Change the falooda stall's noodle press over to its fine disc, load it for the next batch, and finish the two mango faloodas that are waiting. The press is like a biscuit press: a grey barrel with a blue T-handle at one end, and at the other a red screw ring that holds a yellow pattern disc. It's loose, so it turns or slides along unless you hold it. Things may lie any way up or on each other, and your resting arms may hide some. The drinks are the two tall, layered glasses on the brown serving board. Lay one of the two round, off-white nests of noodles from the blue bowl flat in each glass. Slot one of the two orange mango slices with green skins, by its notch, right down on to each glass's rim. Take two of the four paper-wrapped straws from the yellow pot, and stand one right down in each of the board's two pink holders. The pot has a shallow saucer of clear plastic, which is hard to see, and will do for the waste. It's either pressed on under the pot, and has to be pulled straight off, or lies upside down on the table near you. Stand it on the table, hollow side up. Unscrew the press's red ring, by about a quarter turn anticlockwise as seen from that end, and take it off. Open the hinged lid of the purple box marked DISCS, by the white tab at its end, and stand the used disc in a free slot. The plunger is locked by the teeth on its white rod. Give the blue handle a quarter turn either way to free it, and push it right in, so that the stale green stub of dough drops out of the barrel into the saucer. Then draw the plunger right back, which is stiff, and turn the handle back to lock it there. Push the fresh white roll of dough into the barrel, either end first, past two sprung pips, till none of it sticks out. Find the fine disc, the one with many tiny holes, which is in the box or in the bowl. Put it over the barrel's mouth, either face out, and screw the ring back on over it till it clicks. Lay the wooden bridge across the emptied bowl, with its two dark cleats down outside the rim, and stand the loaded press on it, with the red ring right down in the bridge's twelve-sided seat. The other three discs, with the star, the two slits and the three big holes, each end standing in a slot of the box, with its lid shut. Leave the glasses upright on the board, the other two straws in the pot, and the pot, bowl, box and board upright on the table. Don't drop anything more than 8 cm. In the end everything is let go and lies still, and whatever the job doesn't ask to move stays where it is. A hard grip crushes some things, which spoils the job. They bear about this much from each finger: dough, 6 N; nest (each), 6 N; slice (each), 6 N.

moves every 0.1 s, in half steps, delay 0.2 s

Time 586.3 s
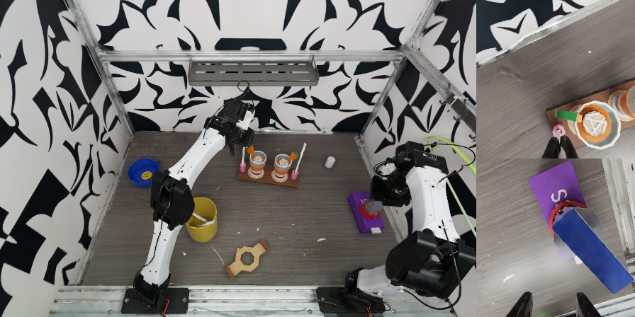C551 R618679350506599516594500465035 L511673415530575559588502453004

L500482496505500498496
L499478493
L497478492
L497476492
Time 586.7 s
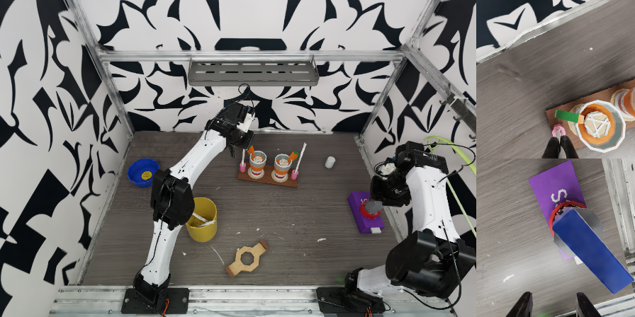C551 R618679350506599516594500465035 L512676415530576558588502453004

L499472493
L499470493
L499470493
L499470493
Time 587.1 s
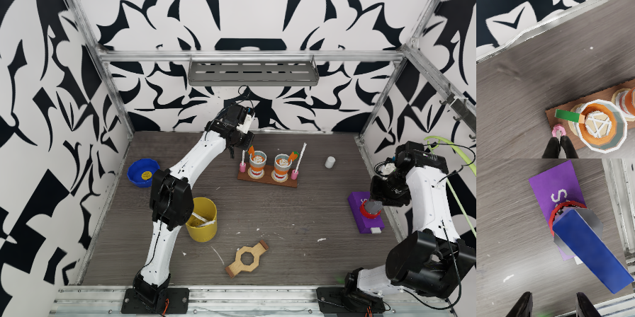C551 R618679350506599516594500465035 L511677415530575558588502453004

L499470493
L499472493
L500480496
L501494498
L503506499
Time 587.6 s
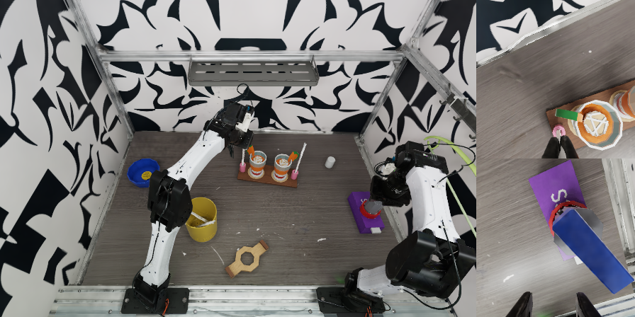C551 R618679350506599516594500465035 L511673414531574560588502453004

L503508499
L502508501
L502508501
L500508500
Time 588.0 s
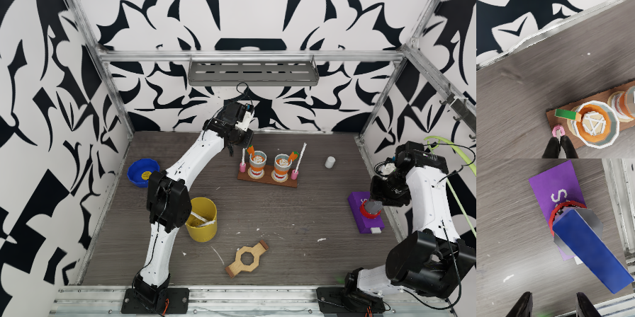C551 R618679350506599516594500465035 L511672414531573561588502452004

L500508500
L500508500
L500508500
L500508500
L500506500
L500504500
L502504501
L501504503
L499504502
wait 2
L501506503
L502510505
L502516505
L502522505
L501526503
L500528500498498499496
L499514502500498500532
L500502500501500498532
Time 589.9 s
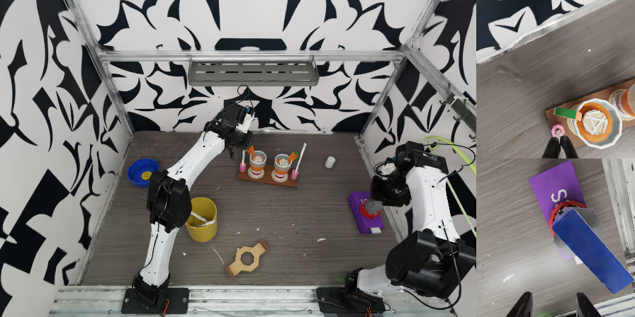C551 R618679350506599516594500465035 L511676414531574560588502452004

L500496500501500498522
L500496500
L499496502
L499496502
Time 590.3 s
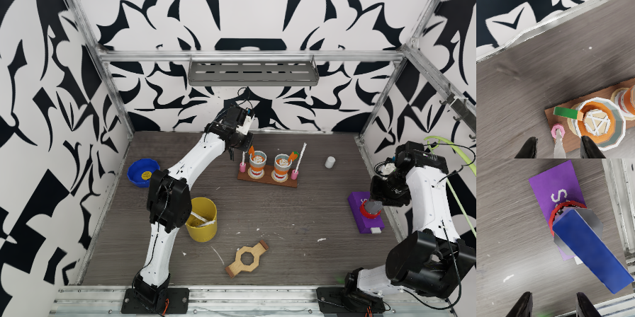C551 R618679350506599516594500465035 L511677414531575559588502452035

L499496502
L498500499500498500500
L495502496497498501500
L487486478
L479468461495500502500
L469442442
L463406431
L457368452511496494500
L455350478519494490500
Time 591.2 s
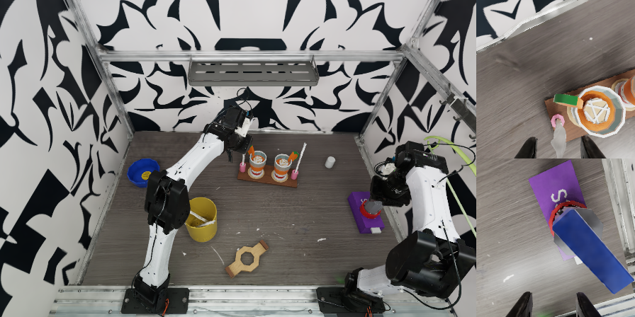C551 R618679350506599516594500465035 L509676410529577557588502453035

L420408511509484495500
L381468534497474501500
L346526535483466506505
L341550531477466508505
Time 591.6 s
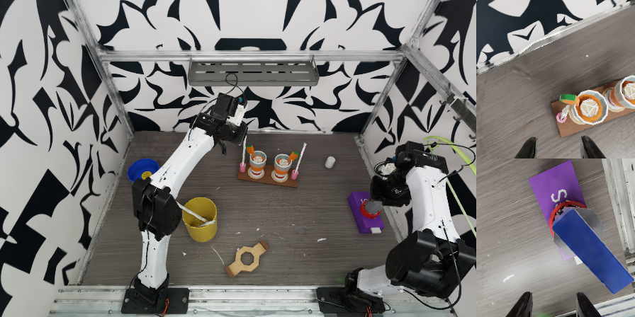C551 R618679350506599516594500465035 L503659408530571563590501456035

L349564521473468508507
L355578513469468507500
L353590506465468507506
L350592498464468505500
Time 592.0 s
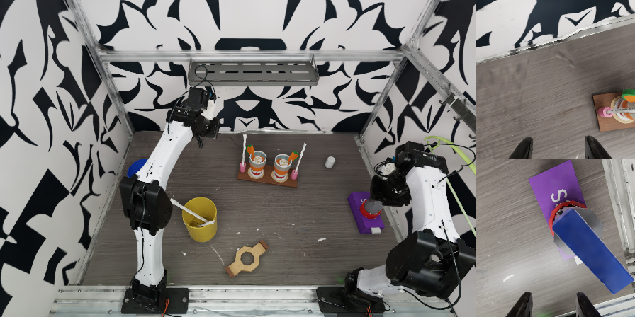C551 R618679350506599516594500465035 L477663415516576563597501474043

L351590485464468505505
L352586477464468503500
L354584467463468500505
L354582461464468498500
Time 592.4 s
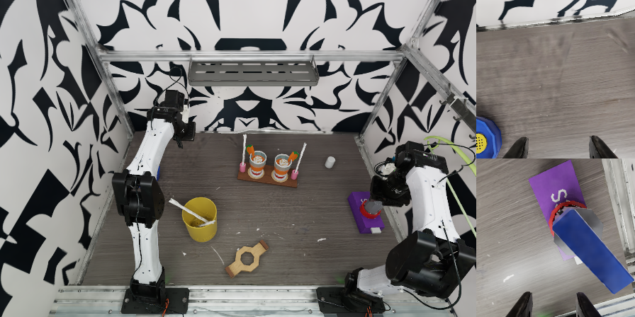C551 R618679350506599516594500465035 L452674416503585553600501493049

L357586453465468497500
L361588448465468495500
L381602448464472492500
L395614449464474492500
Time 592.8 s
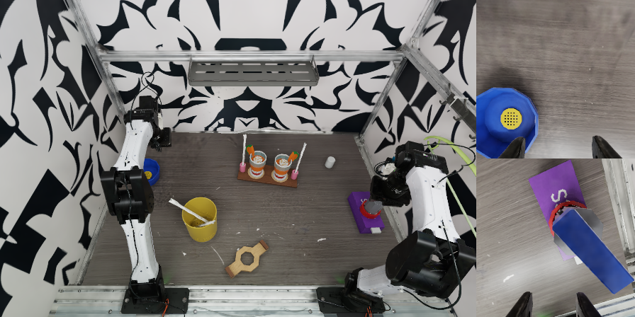C551 R618679350506599516594500465035 L427683412494591541599501512053

L425616450465480490500
L448610453468486489500
L466584461475490492500
L477564467481492493500
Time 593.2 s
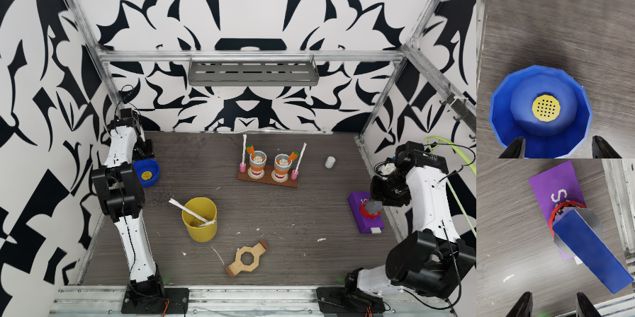C551 R618679350506599516594500465035 L410699406492596526597501526053

L487540478487496495500
L493526484491496496500
L496520488493498495500
L498518488493498495500
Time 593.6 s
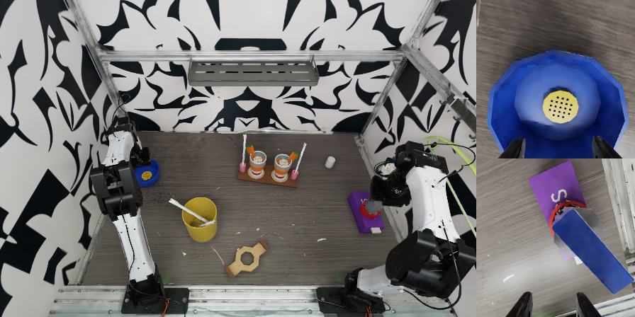C551 R618679350506599516594500465035 L406706402493598519596501529053

L499518487491498496500
L499518487491498496500
L499516487491498496500
L498508488495498496500
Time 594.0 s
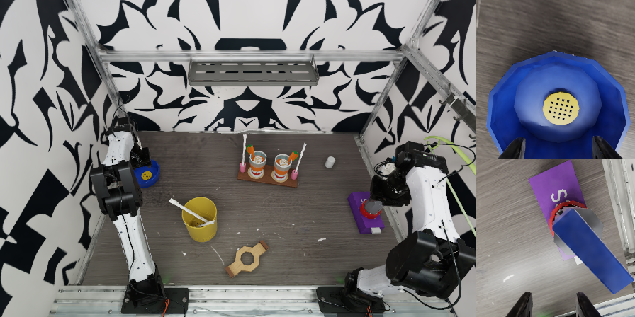C551 R618679350506599516594500465035 L406707402493598519596501529053

L500500494
L501494498
L503494499
L502494501
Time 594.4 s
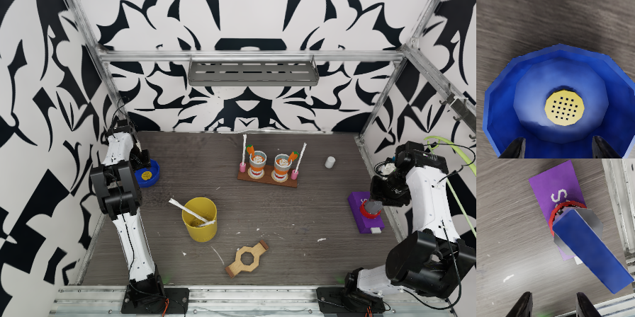C551 R618679350506599516594500465035 L405709401494598516595501530053

L501494503
L501494503
L501494503
L501494503
L499494502
L499494502
L499494502
L499494502
L499494502
L499494502
L501496503
L501496503
L499496502
L506512513504502501500
L513530522506502502500
L511548520
L511566511
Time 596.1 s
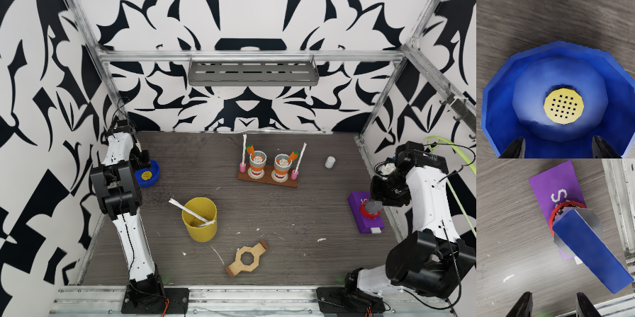C551 R618679350506599516594500465035 L405709401495598517595500530053

L508568501496500500500
L504564500494500500500
L504552500494500500500
L505550498492500499500
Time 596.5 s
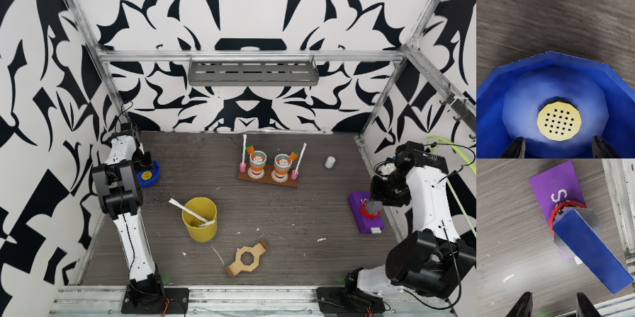C551 R618679350506599516594500465035 L406714403494598519595500530053

L506548491490500498500
L506546490490500498500
L506542491490500498500
L506542491490500498500
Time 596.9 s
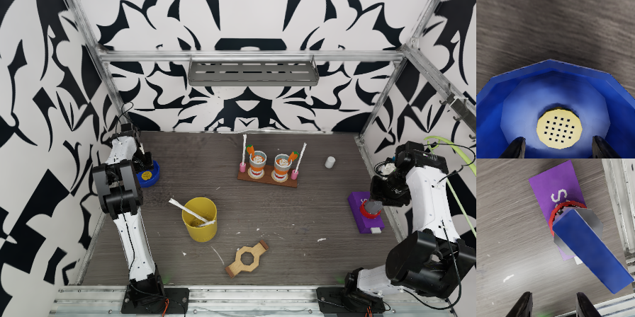C551 R618679350506599516594500465035 L406715404494598520595500530053

L506538490490500498500
L505524493
L501508496
hold
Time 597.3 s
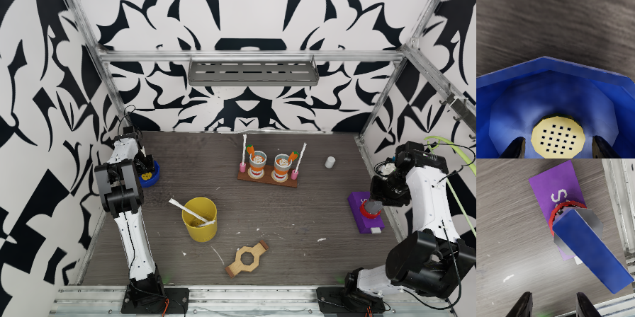C551 R618679350506599516594500465035 L407720403495599516595500530053

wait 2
L499500502
L499502502
L499506502
L499508502
L499510502
L500514500
L501516498
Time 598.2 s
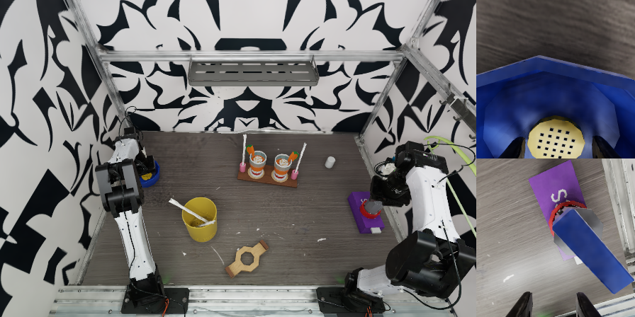C551 R618679350506599516594500465035 L407720403495599516595500530053

L501516498
L501518498
L500500500
hold
L500498500
hold
L499498502502500501484
L499498502502500501484
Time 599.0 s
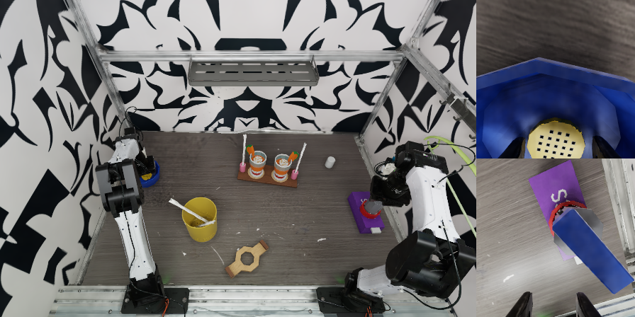C551 R618679350506599516594500465035 L407721403495598516595500530053

L499498502500500500491
L500498500500500500494
L500498500500500500494
L499498502502500501494
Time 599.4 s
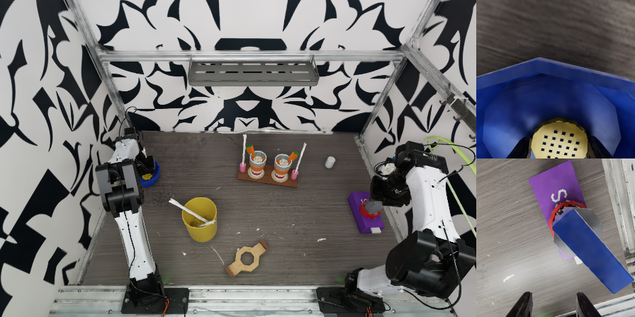C551 R618679350506599516594500465035 L407721403495598516595500530044

L499498502500500500504
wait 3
L504484489494500498500
L509470473489500496500
L506438481493500497500
L503412493498500499500
L524378514510506502500
L550360525517512505500
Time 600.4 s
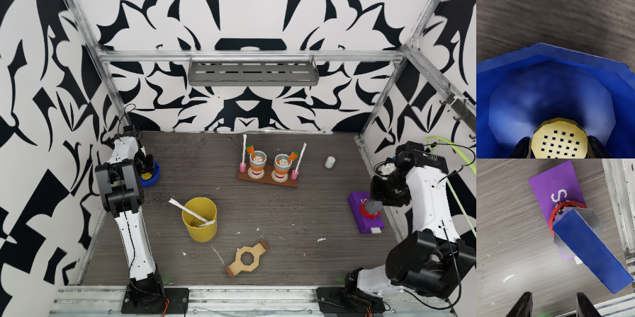C551 R618679350506599516594500465035 L407716402495599514595500530044

L575350522522518505500
L586336517526520506500
L591326511532522506500
L590322506535522505500
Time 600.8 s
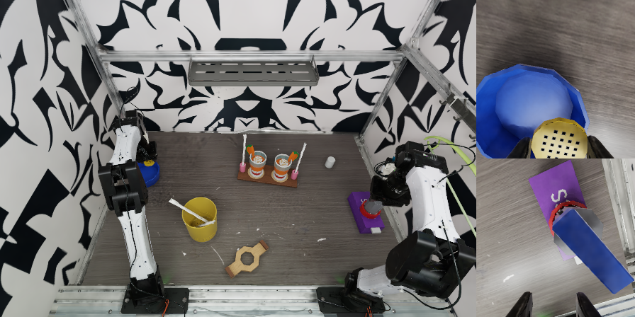C551 R618679350506599516594500465035 L415700408495598521597500523044

L611350502531526504500
L628376502527530502500
L647420494517534500500
L654448493511536500500
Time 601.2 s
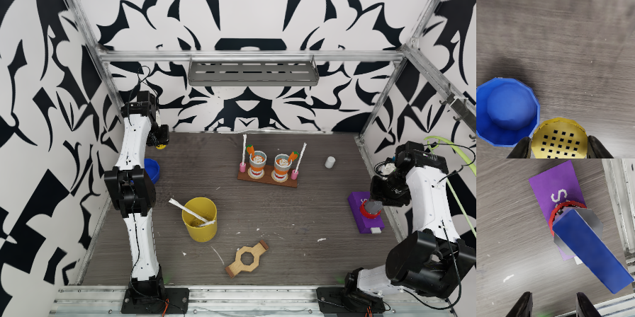C551 R618679350506599516594500465035 L432678412497593537599500510044

L653464484508536501500
L651472483508536501500
L648486475504536500500
L647490473504536500500
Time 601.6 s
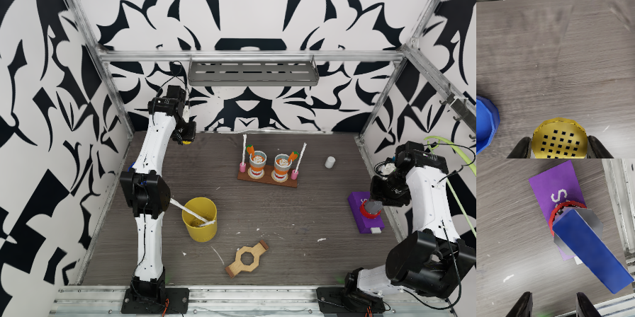C551 R618679350506599516594500465035 L459673411505591540599499489044

L645494468504534500500
L647502462504536501500
L646506453502536501500
L642506447502536501500
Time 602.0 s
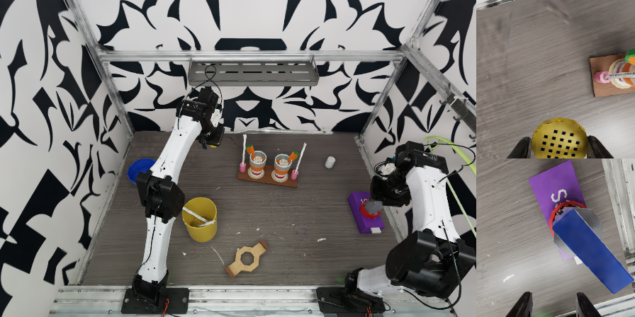C551 R618679350506599516594500465035 L485672406514591539595499468044

L636504441502534501500
L633502433503534499500
L628502424503536499500
L626504417503536499500
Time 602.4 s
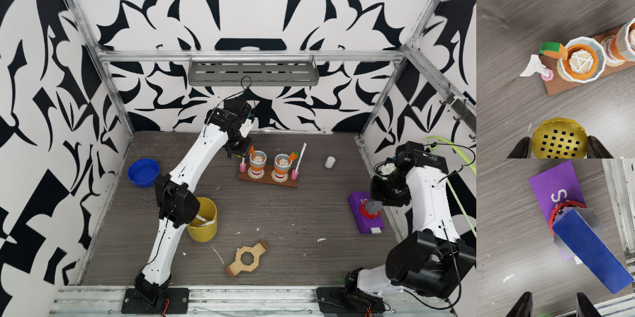C551 R618679350506599516594500465035 L510674396522591535586499449044

L622506411503536499500
L621508409503534499500
L617506403504534500500
L615504402505534498500
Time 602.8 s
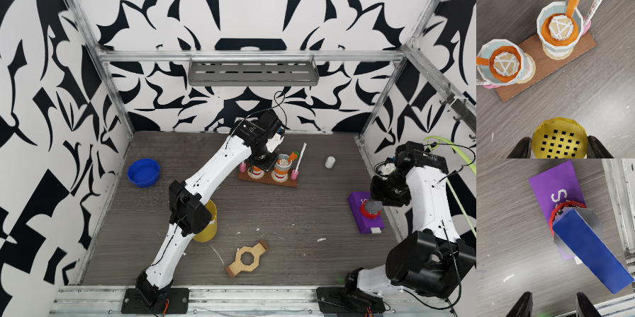C551 R618679350506599516594500465035 L532675380528591530574499433044

L605506394505534498500
L598510391503534499500
L592530390501534503500
L590550394500532504500
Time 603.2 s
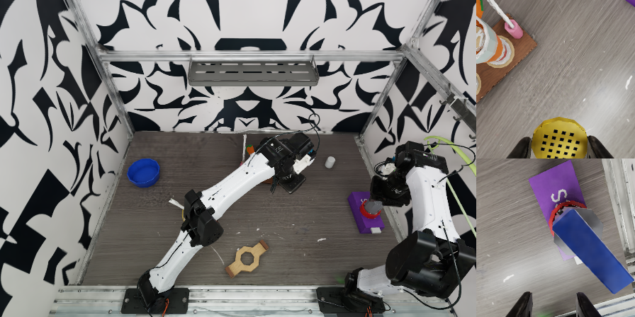C551 R618679350506599516594500465035 L551677361533591523559499419044

L577584406497528512500
L570604416497524514500
L555624427494522519500
L545638432494520521500
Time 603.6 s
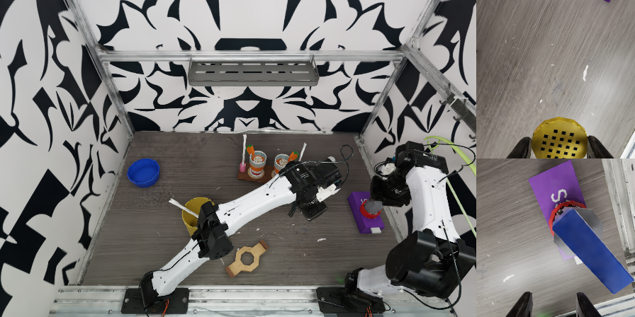C551 R618679350506599516594500465035 L565685341533593515544499410044

L537634435494518519500
L532624437496518516500
L522594455498514510500
L513574473500510506500
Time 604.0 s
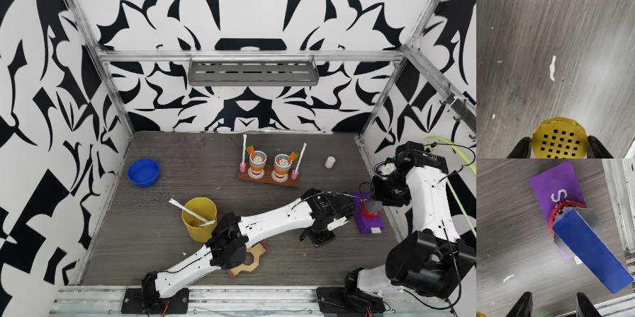C551 R618679350506599516594500465035 L571707328522597507534499406044

L504552491500506504500
L498542499
L499528504
L498516506
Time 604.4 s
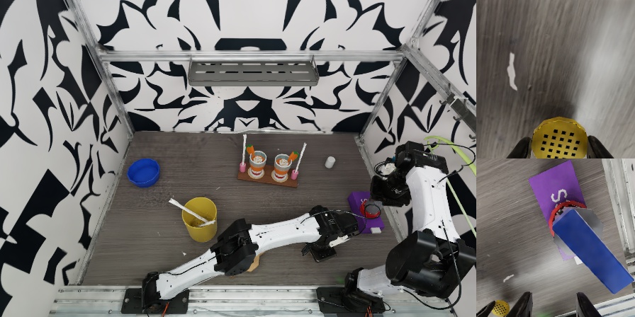C551 R618679350506599516594500465035 L573718322517598505530500404044

L505494509
L506490507
L501490507
L500490504
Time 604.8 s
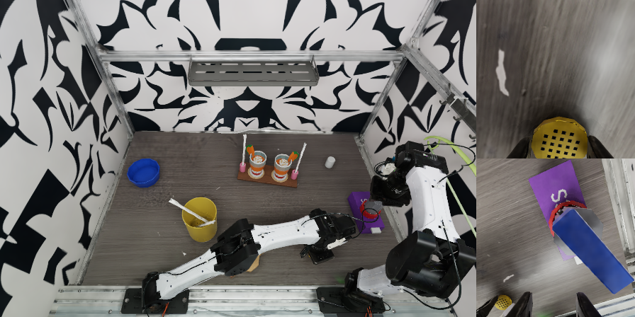C551 R618679350506599516594500465035 L572723322516599504529500404044

L500486504
L502484505
L501484503
L501482503
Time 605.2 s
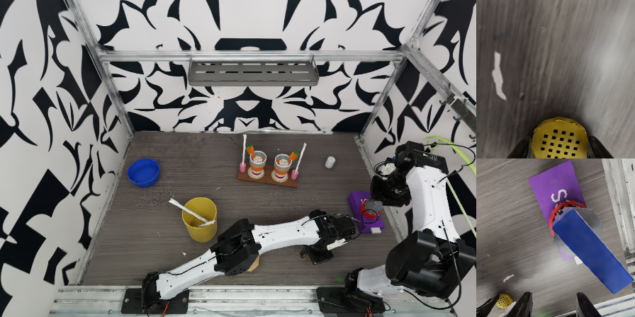C551 R618679350506599516594500465035 L572724322516599504528500404044

L501484503
L501488503
L499496502
hold
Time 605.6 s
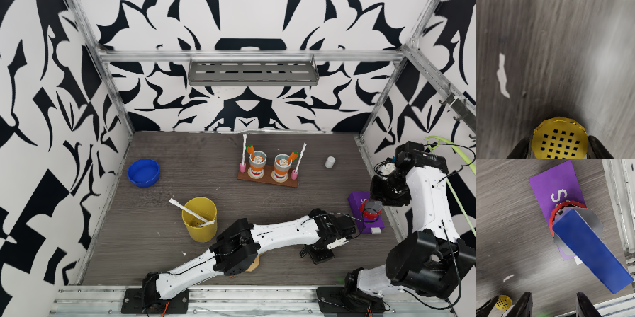C551 R618679350506599516594500465035 L573722322517598505528500404044

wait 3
L499508502
L499516502
L499516502499498502514
L500514500499498502508
L502508501
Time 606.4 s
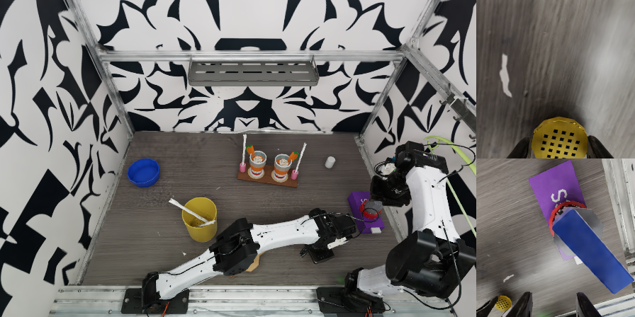C551 R618679350506599516594500465035 L572722322517598505528500404046

L502508501
L502508501
L502508501
L502508501
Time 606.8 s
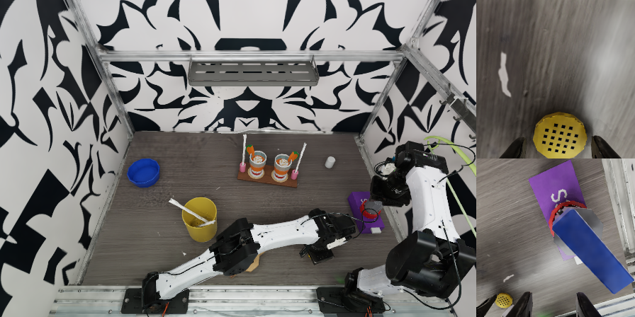C551 R618679350506599516594500465035 L572722322517598505528500404052

L496508499499500504500
L492510499
L483500495496500509500
L475492492497500514500
L509462495494494498500
L545442496493490480500
L546446531481470467500
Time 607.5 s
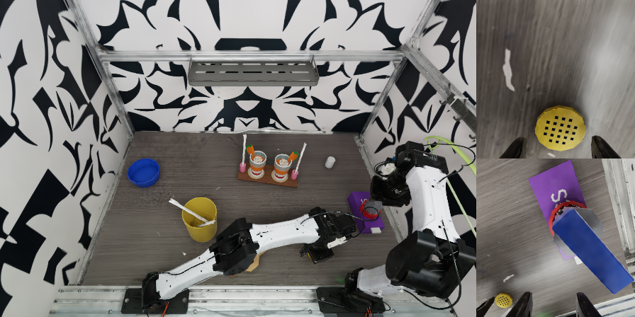C551 R618679350506599516594500465035 L572719322517598505528500404052

L530462564468454461500
L510464593457442457500
L513426611456438443500
R498498506502494501500 L519382607457440431508
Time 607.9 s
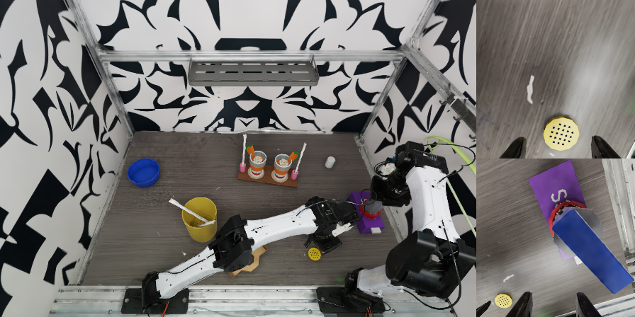C551 R618679350506599516594500465035 L577712329530595502542489410052

R498498510504488500500 L525360598460444423508
R464510526504460501500 L509358590458450423510
R429522543502434501500 L492364589458454423505
R398534550501412503500 L472368586457462425508
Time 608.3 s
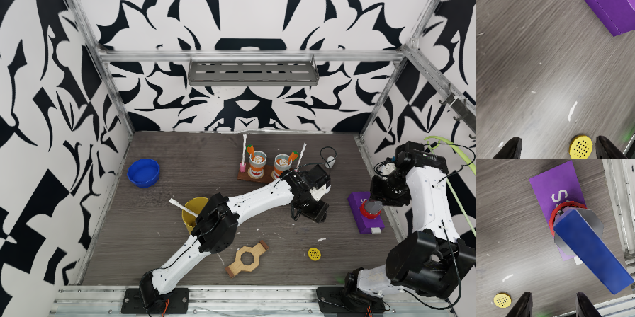C551 R618679350506598516594500467035 L573700350554584501564460434060

R384542548500404504500 L459362585462466424506
R383542539502404505506 L446356571466474424508
R381540532504404506506 L432352557468480425505
R377538522504402506506 L418354538471488428508
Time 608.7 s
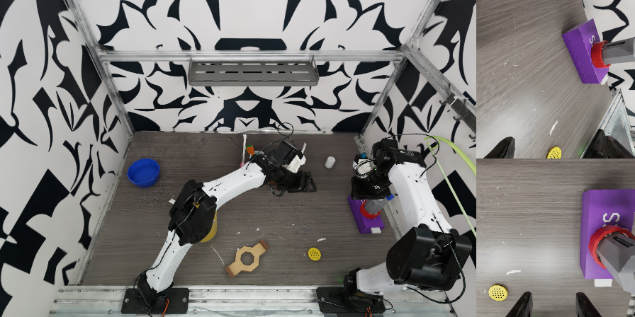C551 R603684356498599516600501508036 L564686367576564504561430463070

R374540514504402506500 L409354528476492430506
R374540503506402507500 L397364508479498433508
R373540494505404509500 L388372494482504437506
R373540483504404510505 L381386474486510443508
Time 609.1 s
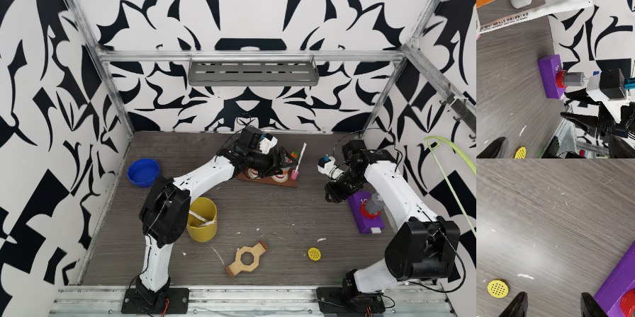C551 R584689359489598514584502555043 L547669377591539510541410485080

R372540476504402510505 L376396459490514449505
R374542464504402510506 L378414440495516459500
R376540454506402513500 L380428428497516464500
R381540443506404513500 L396446421500518474500
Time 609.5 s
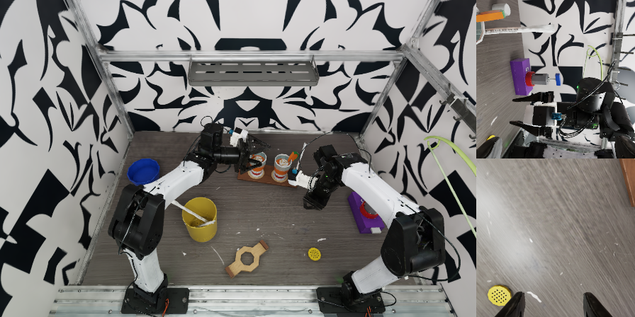C551 R565695356480598507548503588048 L525657378598517513517401498089

R384538436505404515500 L410460423502518479500
R390540425503406514500 L429476430502516486500
R395540417500406515500 L438492439502512490500
R410538414500414515500 L465496453502512494500
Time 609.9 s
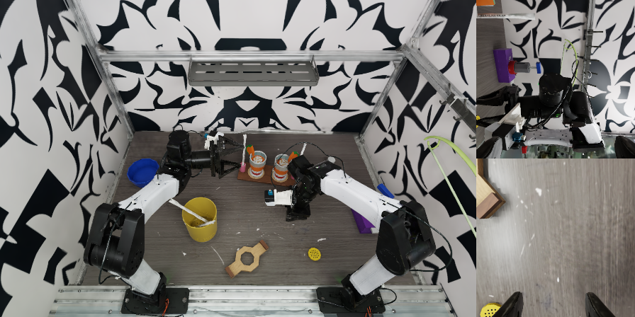C551 R547701347474597499500501600050 L507650370599504512504400501089

R422534415498422514500 L486494466505510498500
R439530421497436512500 L501492477505510498500
R451528429494446509500 L501496481504508500500
R471520449494466504500 L502498484504508500500
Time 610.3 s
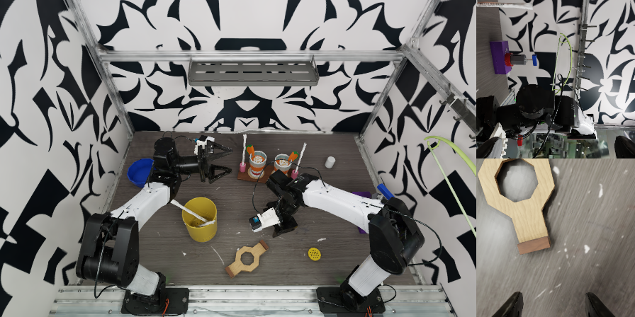C551 R533707335472595488458499591050 L500649366599501511501400503089

R485514468494480504500 L502500484504508500500
R495508481495490502500 L502500486504506500500
R498506484495494502500 L502500490
R500506485493496501500 L500498494
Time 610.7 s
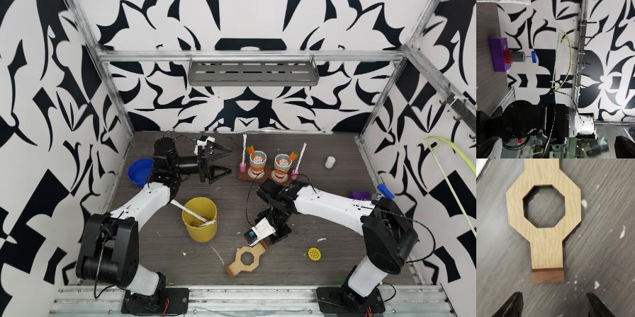C551 R528709329473595484443497582050 L500649364600501508501400502089

R500506485493496501500
R500504485494496500500
R500504489
R501502492
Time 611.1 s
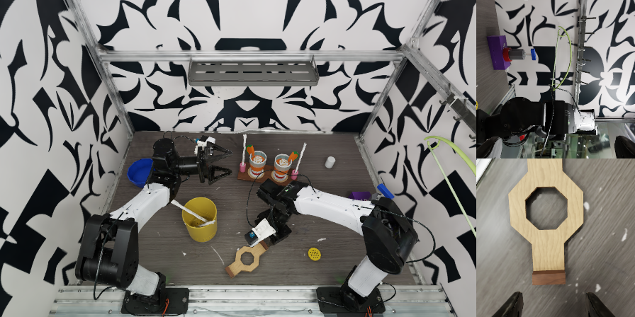C551 R528709329472595483442498581050 L500649363600500507500400500089

R502502494
R503500497
R503500497
hold
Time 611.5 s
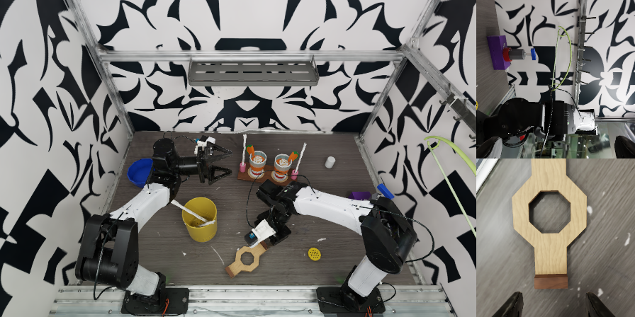C551 R528710328472594481441498581050 L500649363600500507500400500089

hold
hold
hold
hold
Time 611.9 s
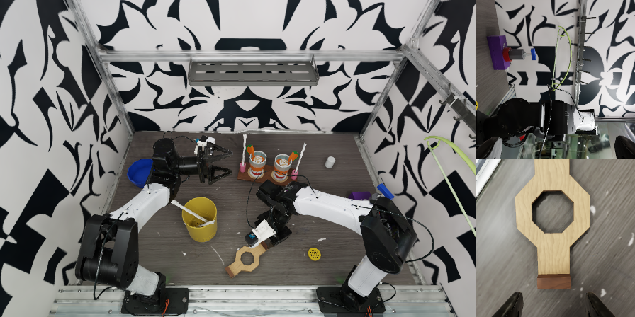C551 R528710327473594481441500581050 L500649363600500507500400500089

R487520501503500503500
R474542500506498507500
R474558496504498506500
R476562495502498505500
R479548498502502505500
